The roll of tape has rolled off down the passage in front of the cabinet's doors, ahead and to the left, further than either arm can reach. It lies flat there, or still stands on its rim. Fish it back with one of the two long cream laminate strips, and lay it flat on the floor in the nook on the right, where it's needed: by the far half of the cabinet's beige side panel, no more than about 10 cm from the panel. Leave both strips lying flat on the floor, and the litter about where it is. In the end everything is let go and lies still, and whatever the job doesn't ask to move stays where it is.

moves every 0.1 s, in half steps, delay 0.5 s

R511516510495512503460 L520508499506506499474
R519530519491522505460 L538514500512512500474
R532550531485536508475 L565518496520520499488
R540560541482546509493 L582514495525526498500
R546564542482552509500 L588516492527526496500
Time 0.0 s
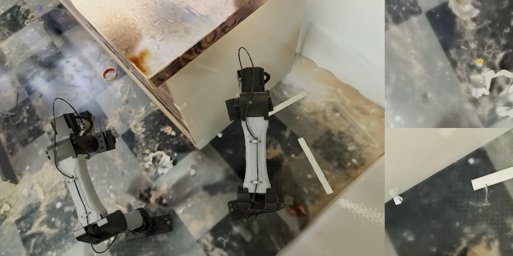C563 R509705364494587549599498517093 L376706340491590543598500520092

R548564540482554509500 L588518496525526494500
R546562540482554509500 L588522494523526494500
R546564540482556509500 L586524495523526494500
R546564542484556510500 L586524491523526494500
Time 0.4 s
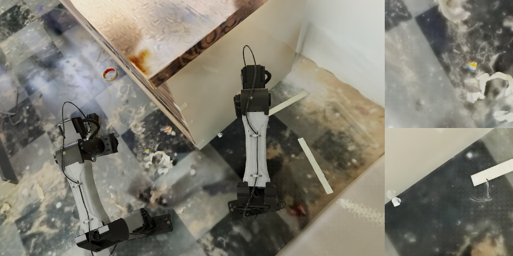C563 R511710367495590544600502507048 L382710340493587549599500513067

R548560540485556508500 L583524489524526492500
R548558540485556508500 L579524486524526492500
R548554544487556508500 L577524484522524491500
R549548548489556506500 L578524482522526491500
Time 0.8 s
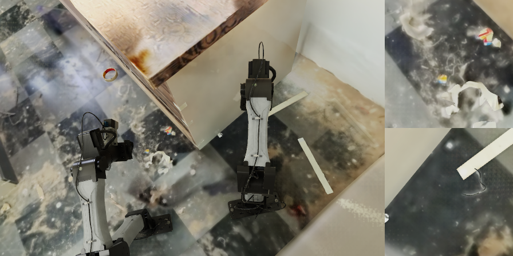C563 R518720373500594533598506482047 L395714340502579562600499498067

R549546550489556506500 L576524480522524491500
R549548548489556506500 L572526477522524491500
R548550544487556506500 L571526475520524491500
R546552542485554506500 L567524472520524489500
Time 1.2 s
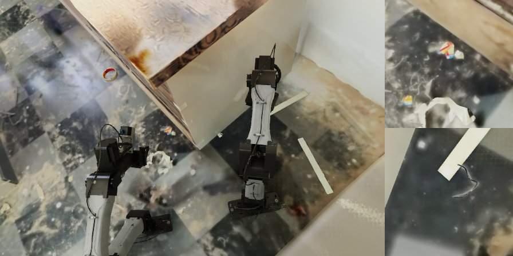C563 R524734379503598518588507452047 L411720338518567572598497478067

R546552544485554506500 L567526472520524489500
R541544537487548504500 L568526468520526487500
R533536532491542503500 L566526466520526487500
R521516522498528502500 L564526464518526487500
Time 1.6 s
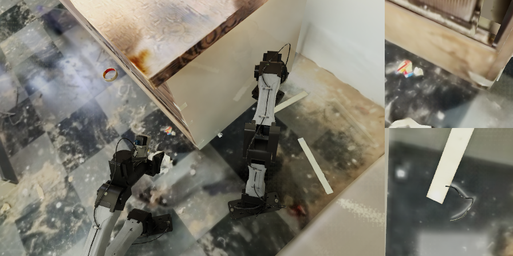C563 R531744386502600509572505430047 L425724334534555576592497461067

R514504514500516500500 L562524463518528487500
R509496507502508500500 L562524463519528485500
R507498507 L565524462521528485500
R507500505 L565528460518530487500
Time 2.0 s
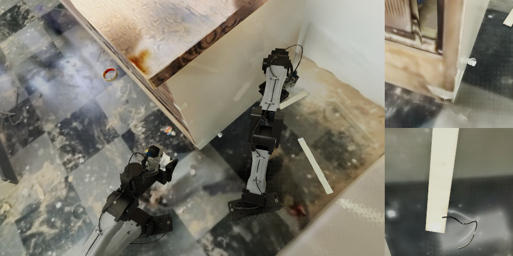C563 R537753392499600499553499415047 L437728329551542575584496445067

R505500505 L559528463516526490500
R505500505 L541524474511518496500
R505500505 L537524486508514499500
R505500505 L537514498508510499500
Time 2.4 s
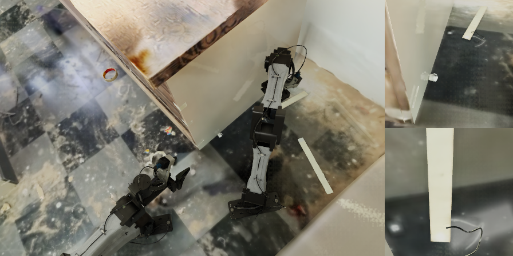C563 R538753393499600498548499413047 L447732324565529570574496433067

R505500505 L536516500508510501500
R505500505 L533518497506510503500
R505500505 L523512496504508503500
R503500505 L519508497504506503500
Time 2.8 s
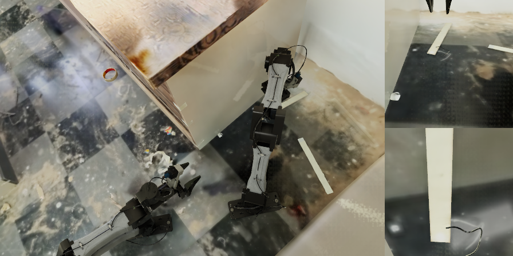C563 R538753393499600498548499412047 L457735319577517562563497423067

L518502499504504501500
L518502501
L518502503
L520496503
